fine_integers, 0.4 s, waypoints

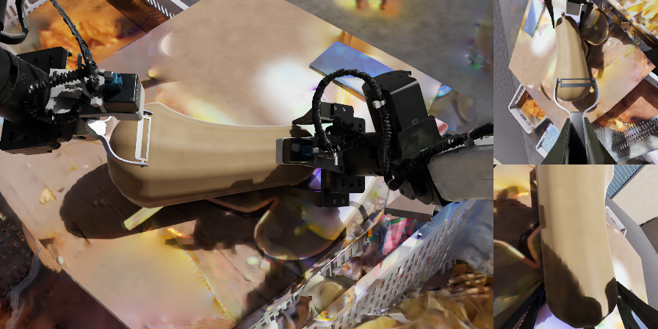R 513 -10 38, 45 76 -46, 82 -15 55, 93. L 442 220 244, 30 -28 -91, -93 15 -35, 17. Camera 17 2 702, 60 8 -80, -6 -99 -15
51347,-978,3793,-16699,-19158,-15128,9347,44152,22028,24424,-19126,23349,-6407,1727

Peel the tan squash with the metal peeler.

51568,-664,4029,-16228,-20267,-16452,9399,44152,22028,24424,-19127,23348,-6407,0
